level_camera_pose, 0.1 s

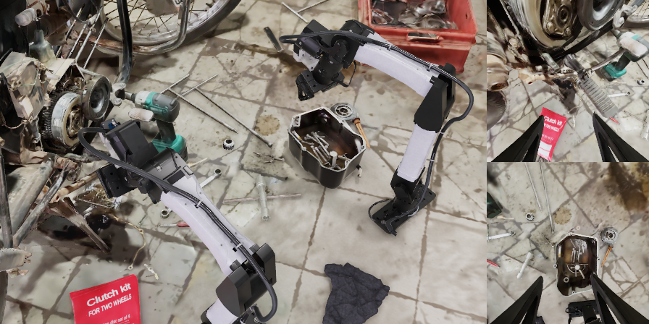R 182 999 1090, -21 92 32, 83 -1 56, 65. L -268 912 737, -51 68 53, 78 9 62, 65. Camera 1261, 0 76 65, 100 0 0
R546750523479592532583499556065 L433728434449568553578509562065

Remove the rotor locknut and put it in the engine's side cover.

R531761514488592537594500533065 L431721441438551560575515565049
